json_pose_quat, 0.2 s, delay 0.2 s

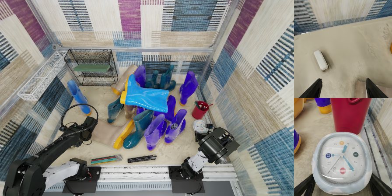R 247 -476 23, 86 2 -51, 2 -100 -1, 91. L 192 380 102, 28 68 -67, 95 -29 10, 71. Camera -133 -68 868, 64 -1 -77, -1 -100 1
{"right": {"position": [0.247, -0.476, 0.023], "rotation": [0.008, -0.870, -0.006, -0.494], "gripper": 0.091}, "left": {"position": [0.192, 0.380, 0.102], "rotation": [0.200, -0.724, -0.560, -0.350], "gripper": 0.071}}

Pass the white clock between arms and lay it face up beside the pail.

{"right": {"position": [0.242, -0.481, 0.016], "rotation": [0.000, -0.877, 0.011, -0.480], "gripper": 0.081}, "left": {"position": [0.161, 0.402, 0.092], "rotation": [0.287, -0.689, -0.576, -0.332], "gripper": 0.070}}
